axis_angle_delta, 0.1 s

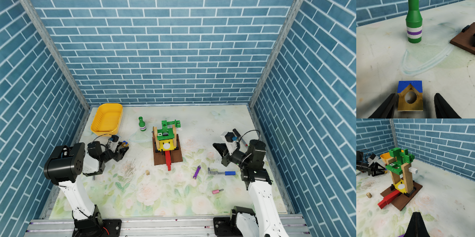R 282 -221 227, 68 68 -27, 71 -71 -2, 0. L 411 262 22, 75 -53 -40, -58 -81 0, 53. Camera -126 -45 914, 64 -1 -77, -2 -100 0

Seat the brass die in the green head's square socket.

right position: 0.0 0.0 0.0
left position: 0.9 0.2 0.6; rotation: -0.12 -0.65 0.75 1.5; gripper: 5.4
